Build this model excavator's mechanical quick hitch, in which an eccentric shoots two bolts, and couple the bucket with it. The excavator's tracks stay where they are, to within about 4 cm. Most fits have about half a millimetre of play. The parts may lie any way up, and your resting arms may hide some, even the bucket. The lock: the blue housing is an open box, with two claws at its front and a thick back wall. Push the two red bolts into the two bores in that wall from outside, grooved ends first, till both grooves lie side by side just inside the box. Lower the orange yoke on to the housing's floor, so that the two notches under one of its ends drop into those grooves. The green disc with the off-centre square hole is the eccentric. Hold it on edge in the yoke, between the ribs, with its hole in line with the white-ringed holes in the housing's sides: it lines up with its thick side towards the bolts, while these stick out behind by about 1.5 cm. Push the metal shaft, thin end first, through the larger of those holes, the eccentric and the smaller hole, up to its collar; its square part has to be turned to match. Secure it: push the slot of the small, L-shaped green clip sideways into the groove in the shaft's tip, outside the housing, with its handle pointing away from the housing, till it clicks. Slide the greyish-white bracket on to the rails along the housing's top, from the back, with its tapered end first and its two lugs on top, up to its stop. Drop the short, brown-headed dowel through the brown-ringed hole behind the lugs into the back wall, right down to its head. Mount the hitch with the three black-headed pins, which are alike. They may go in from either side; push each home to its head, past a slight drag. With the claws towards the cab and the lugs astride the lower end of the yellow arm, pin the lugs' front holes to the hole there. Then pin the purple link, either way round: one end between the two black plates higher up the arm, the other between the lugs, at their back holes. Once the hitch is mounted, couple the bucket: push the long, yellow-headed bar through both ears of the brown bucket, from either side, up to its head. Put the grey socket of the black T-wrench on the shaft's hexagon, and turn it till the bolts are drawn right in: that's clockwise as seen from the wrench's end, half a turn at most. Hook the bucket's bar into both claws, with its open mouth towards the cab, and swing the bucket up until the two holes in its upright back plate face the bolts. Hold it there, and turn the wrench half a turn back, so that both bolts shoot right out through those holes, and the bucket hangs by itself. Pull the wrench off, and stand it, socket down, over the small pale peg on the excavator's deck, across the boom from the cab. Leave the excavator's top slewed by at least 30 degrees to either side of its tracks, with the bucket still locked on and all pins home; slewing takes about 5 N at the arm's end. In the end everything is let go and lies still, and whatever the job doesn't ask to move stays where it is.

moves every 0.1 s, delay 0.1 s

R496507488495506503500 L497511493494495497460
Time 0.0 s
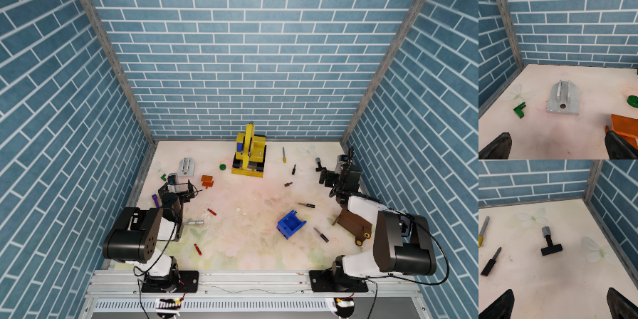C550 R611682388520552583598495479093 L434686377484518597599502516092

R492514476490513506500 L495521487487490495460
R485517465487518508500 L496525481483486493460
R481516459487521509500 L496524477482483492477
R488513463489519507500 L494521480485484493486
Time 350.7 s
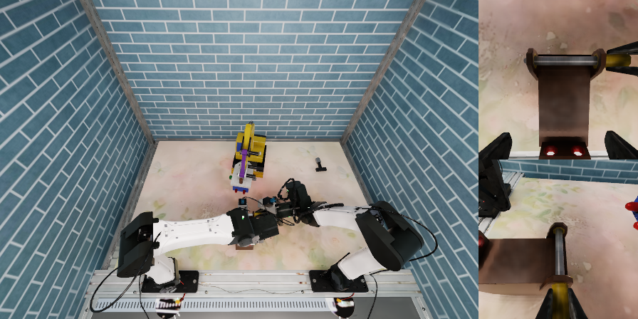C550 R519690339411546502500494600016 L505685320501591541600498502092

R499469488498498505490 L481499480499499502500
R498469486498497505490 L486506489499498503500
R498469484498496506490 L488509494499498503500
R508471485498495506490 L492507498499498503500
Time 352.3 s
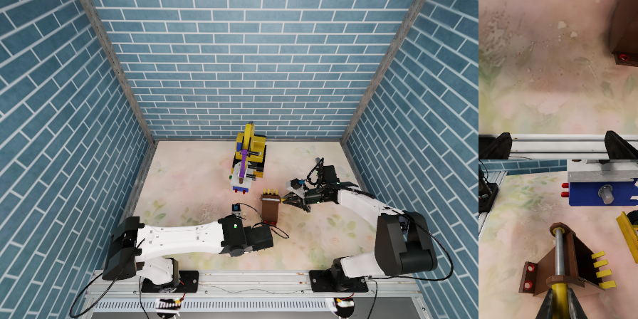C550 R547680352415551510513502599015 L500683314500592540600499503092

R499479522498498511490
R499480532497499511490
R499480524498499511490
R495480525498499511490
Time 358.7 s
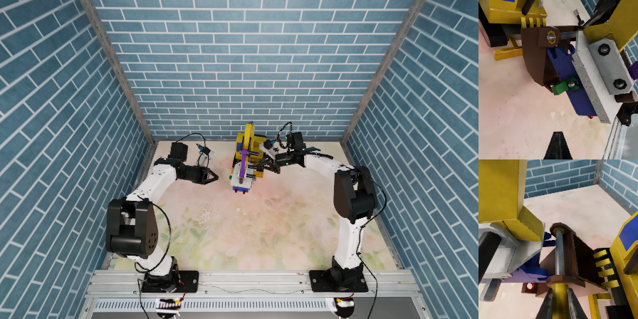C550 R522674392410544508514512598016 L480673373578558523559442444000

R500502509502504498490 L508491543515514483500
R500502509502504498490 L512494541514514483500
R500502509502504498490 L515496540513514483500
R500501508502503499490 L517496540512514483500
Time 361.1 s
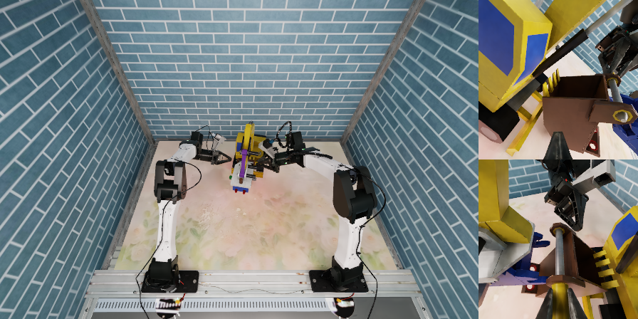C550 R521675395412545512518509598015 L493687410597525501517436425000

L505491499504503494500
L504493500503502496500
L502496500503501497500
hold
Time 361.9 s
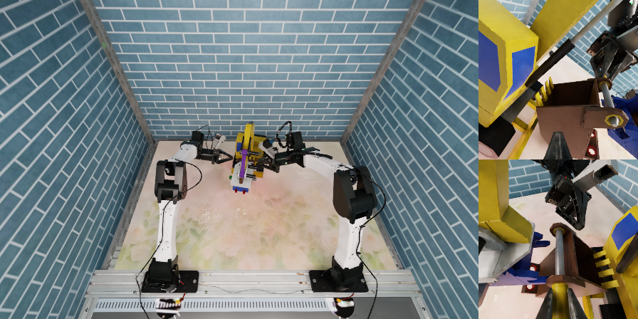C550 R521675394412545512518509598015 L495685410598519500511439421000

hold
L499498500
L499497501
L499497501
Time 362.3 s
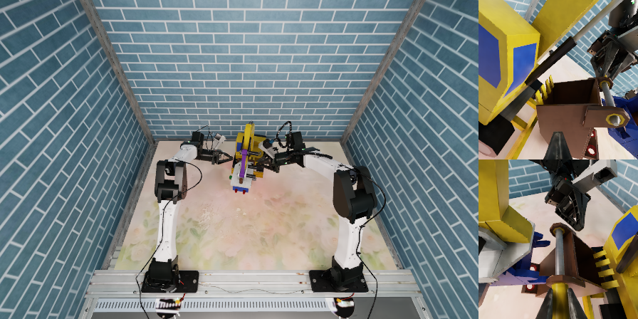C550 R521675394412545511518510598015 L495685410598519500512438422000

L499497501
R499500500 L499497501
R499501499501500501490 L499497501
R499502499 L499497501
R499503498 L500497500
R500505497500500502490 L500497500
R500507494 L500497501
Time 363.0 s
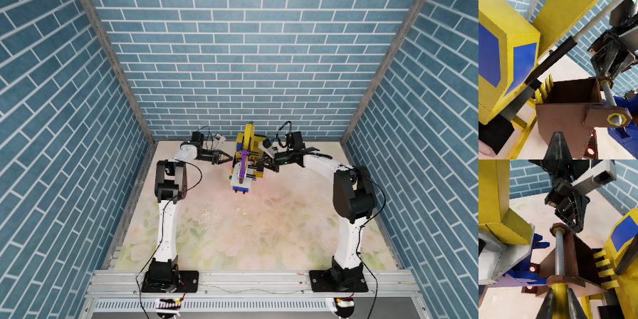C550 R521674395411545512517508598015 L495685410598519500512438423000

R500507492 L500498501
R499506491 L500498501
R499503491 L500497501
R499501490 L500498501
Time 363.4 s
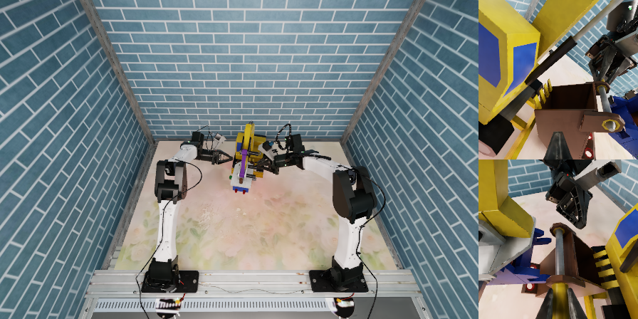C550 R521677393411545511517509598015 L495685410598519500512438423000

R499500490 L500498501
R500497492 L500498501
R500493493 L500498501
R500491494 L500498501
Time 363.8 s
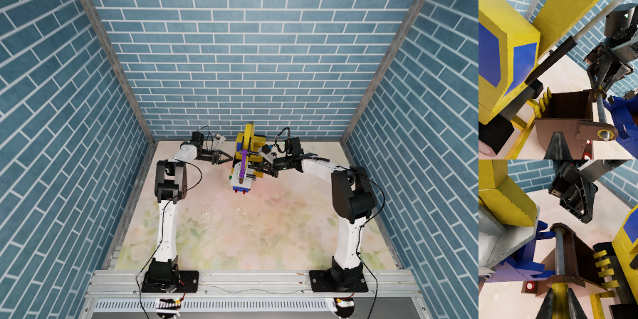C550 R521680392411545510517511598015 L495685410598519500512438423000

R500490495 L500498500
R500489495 L500498500
R500489495
R501489495
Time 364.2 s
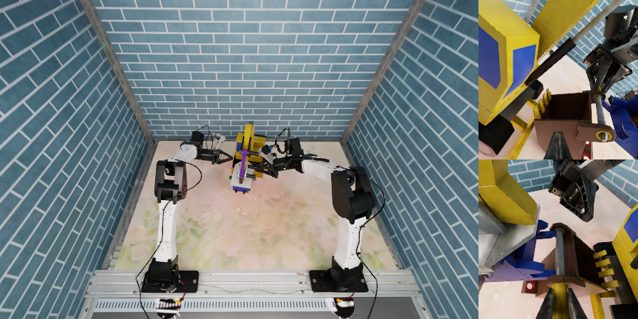C550 R521681391411545511517511598015 L495685410598519500512438422000

R500489496
R499490496 L500503500
R498491497 L500502500
R498492497 L500503500
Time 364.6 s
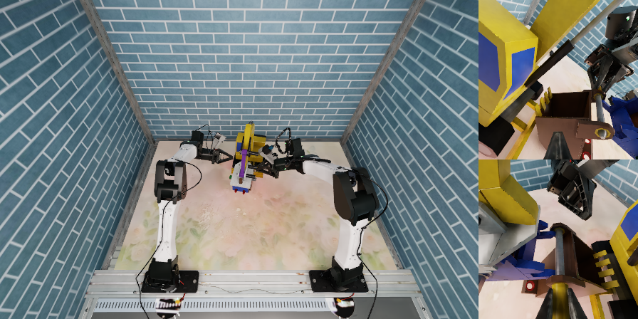C550 R521679391412545513519509598015 L495684410598519500512439422000

R498498498 L500502500
R501506501 L500502500
R502508502 L500502500
R502508502 L499502500
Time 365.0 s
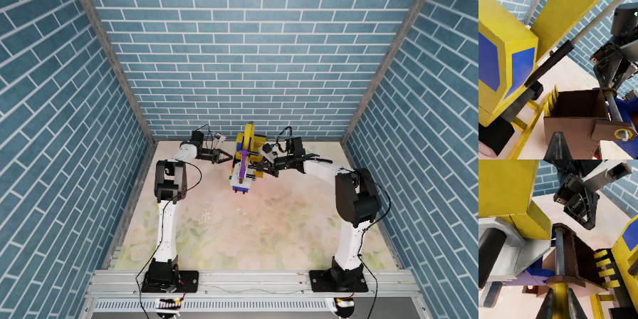C550 R520676390410543512517508598015 L495684410598519500512439422000

R502508502 L500502500
R502508502 L500502500
R502508502 L500502499
R502508502 L500502500
R502508502 L500502500
R501507502
R501505501 L500502500
R500502501
hold
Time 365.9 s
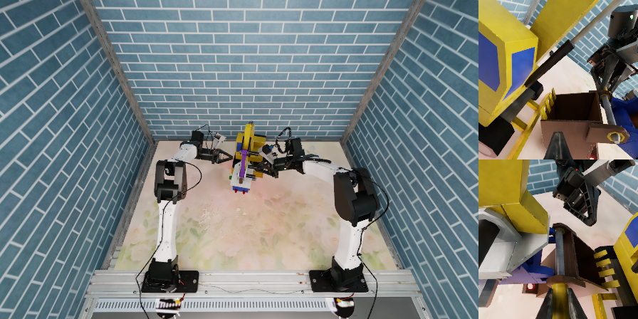C550 R520678390411543511517510598015 L495684410598519500512439422000

hold
R501499500
R501500498500501500490
R501501496
R500500493
R500499492
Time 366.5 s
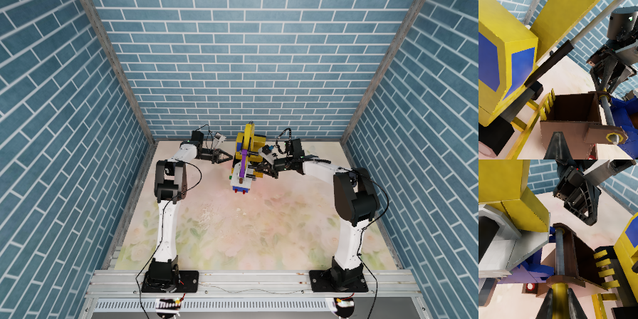C550 R520679390410543511516509598015 L495684410598519500512439422000

R501499490498502499490
R501499490497502498490
R500499490496501498490
R500499491496501498490
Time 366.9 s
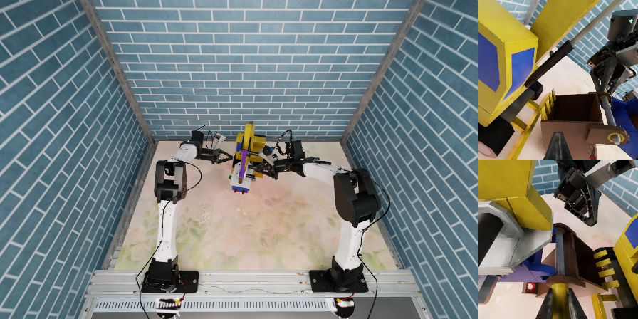C550 R520679389410541512517507598015 L495684410598519500512439422000

R500500491496501498490
R500499491496501498490
R500500491496501498490
R500500492496501498490
R499501494497501498490
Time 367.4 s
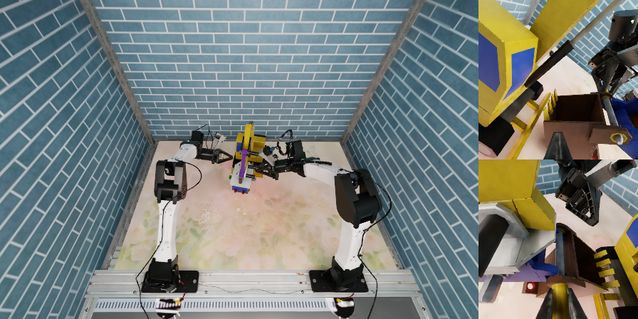C550 R520678388410542512517509598015 L495684410598519500512439422000

R500501498
hold
hold
hold
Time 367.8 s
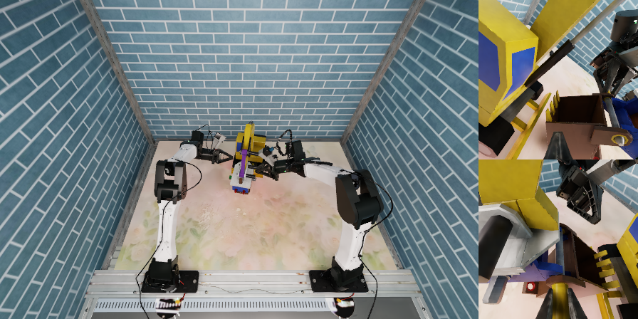C550 R520678387411543512518510598015 L495684410598519500512438422000

hold
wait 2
L507499500
L514498500
L522498498500501501500
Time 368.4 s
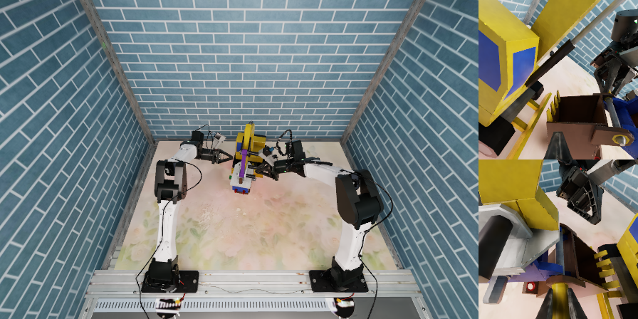C550 R520678387411543512518510598015 L495685411598519500512439422000

L529497495
L532492494
L531490493
R500501499 L523485494503500500500
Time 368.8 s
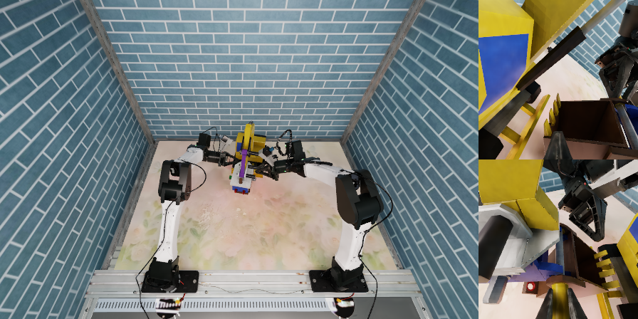C550 R520678387411543512518510598015 L504689408598520497511436424000

R500500499 L516478495506499500500
L509479495507499499500
R500500499 L503484493506499499500
L502488492505500499500
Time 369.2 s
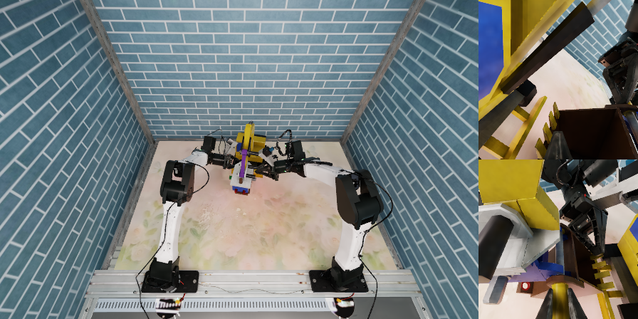C550 R520678387411543512518511598015 L508691406598521497511436424000

L502492492504500499500
R500500499 L501492491504500499500
L501492490504500499500
R499500499 L501490489504500499500
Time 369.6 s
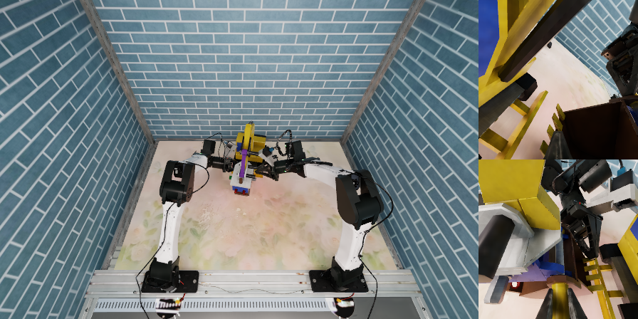C550 R520678387411544512518511598015 L508695404598521497511436424000

L501488489505500499500
L501486489504500499500
R499500500 L501486490504500500500
R499499500 L501486491503500500500
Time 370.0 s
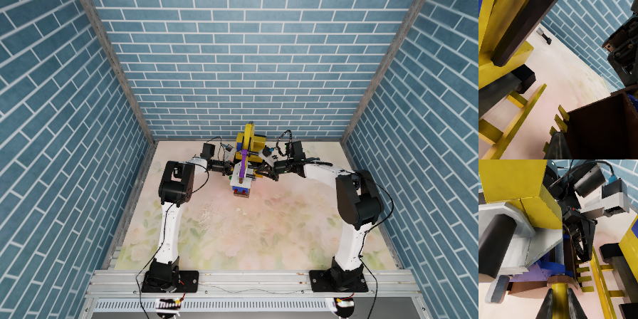C550 R520678386411544511518511598015 L507697401598521497511436424000

R499500499 L501485491503500499500
L501486490503500499500
L501486491503500499500
L501485491
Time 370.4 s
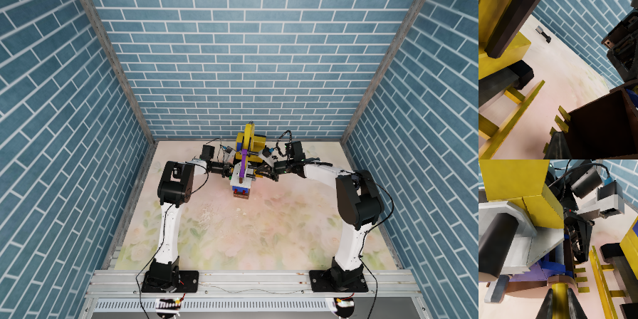C550 R520679386411544511518511598015 L507698399598521498512437423000

R500499500 L501485491
L501485491
R499499499 L501485491
L501485491
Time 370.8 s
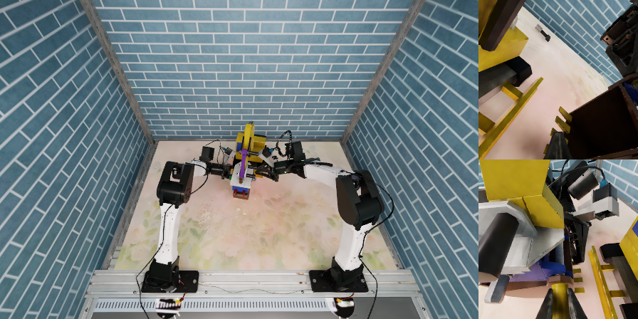C550 R520679386411544512518511598015 L506699398598521498512437423000

L501485491
L501485492
L501484493
L502484494
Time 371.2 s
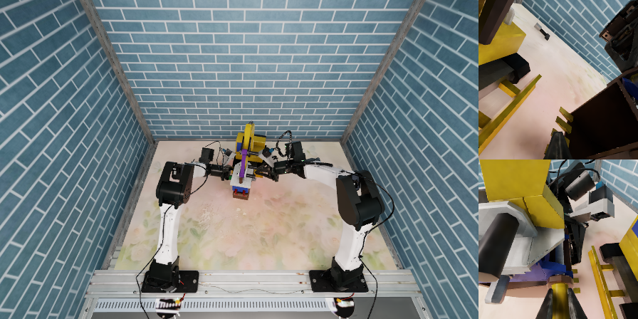C550 R520678386411544512518510598015 L506699396598521498512437423000

L502484494
L502484495
L502484495
L502483496
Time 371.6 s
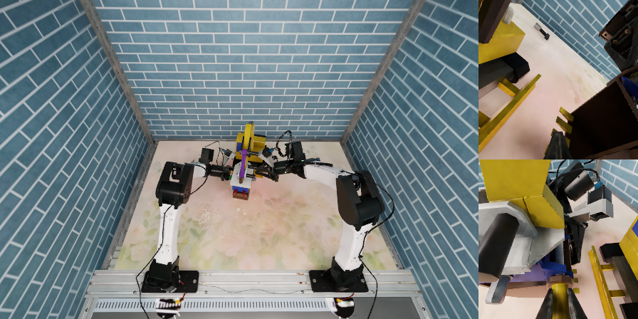C550 R520678386411544512518511598015 L506699396598521498512438423000

L502484496
L502487498
L502493497
L502499497
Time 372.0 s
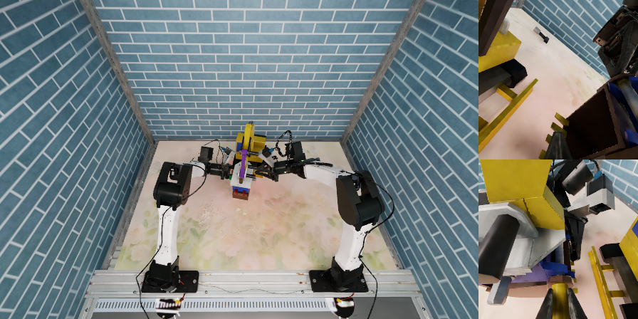C550 R520678386411544512518510598015 L506695396598521500513439422000

L502500497
L502500497
L502500497
L502500497
L502500497
L502500497
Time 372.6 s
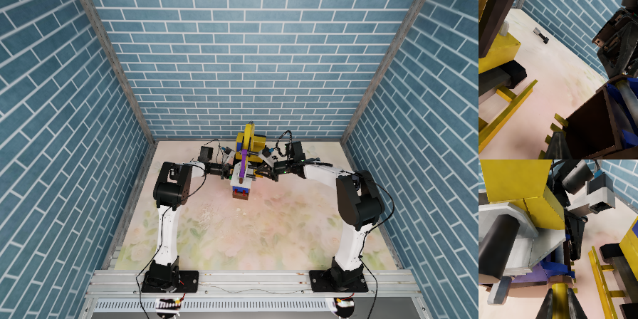C550 R520678386411544512518510598015 L506695396598521500513439422000

L501501498
L501501498
hold
hold
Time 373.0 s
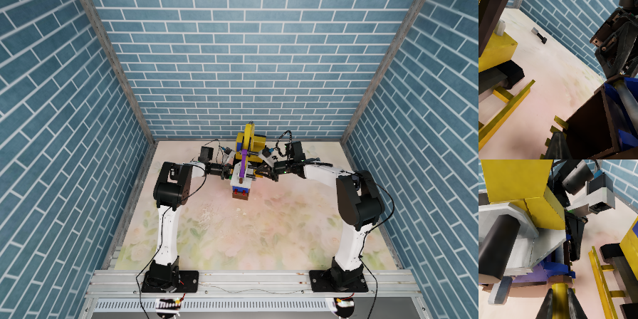C550 R520678386411544512518511598015 L506695395598520498512439422000

hold
R501500500
R501501501
R501501501500500500532
R501501501500500500532
R504501501500500500523
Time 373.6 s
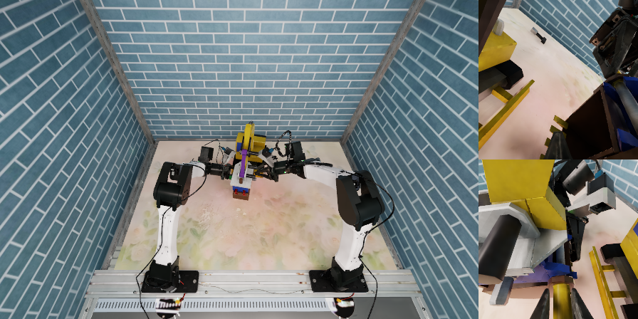C550 R519678385411544511517511598034 L506695395598520498511439422000

R510501503 L498501502
R520502503 L498501502
R529501501501501499500 L498501502
R539499502502502499500 L498501502
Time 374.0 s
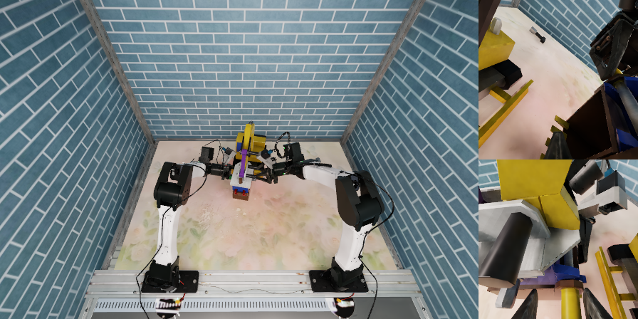C550 R519679383410543508515512598046 L507695394598520498511439422000

R547498505503504499500 L498501502
R551500512505510499500 L498501502
R551503518505514499500 L498501502
R542503519505514499500 L499501502
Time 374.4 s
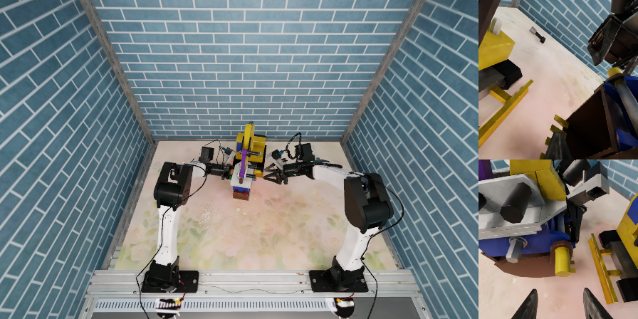C550 R531679383411544512520513597046 L507695394598520498511439422000

R541503525506517499500 L499501502
R544505528506520498500 L499501502
R545505529506522497500 L499501502
R549506532506524497530 L499501502
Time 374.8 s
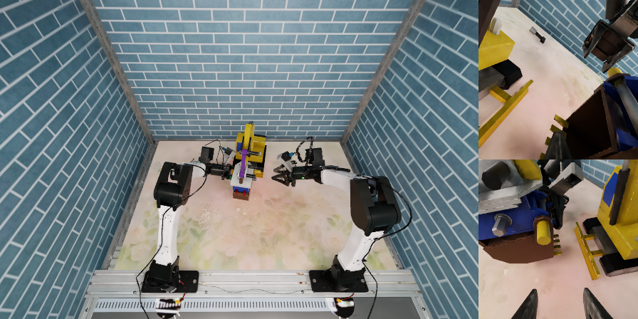C550 R541682385413544524532512594046 L507695394598520498511439422000

R551506532506525497530 L499501501
R551506531506525496517 L499501501
R554507532505526496500
R555506532506526496500
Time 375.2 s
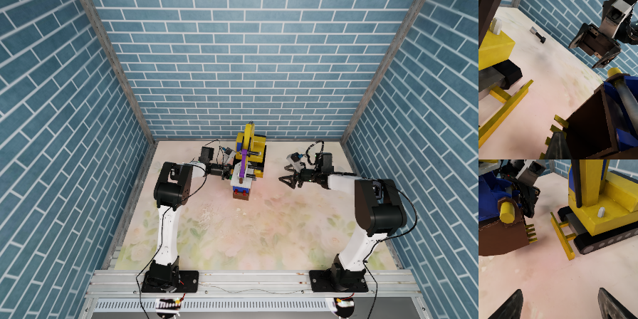C550 R553686390420545539549511587075 L507695395598520498511439422000

R554506530505525496500
R555507529505526496500
R557508530505527496500
R555509528504526496500
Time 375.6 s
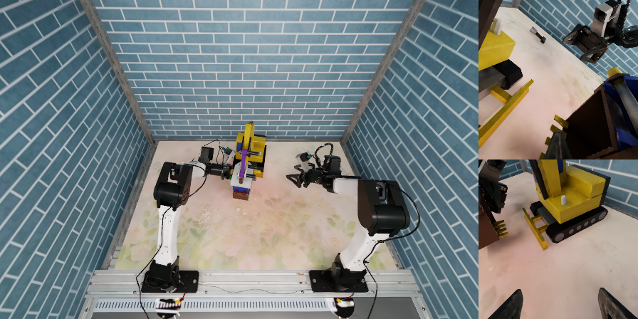C550 R565689394429545554564509576075 L506695395598520498511439422000

R558511528504526496500
R559515527503527497500
R556519523501525497500
R558521522500526497500
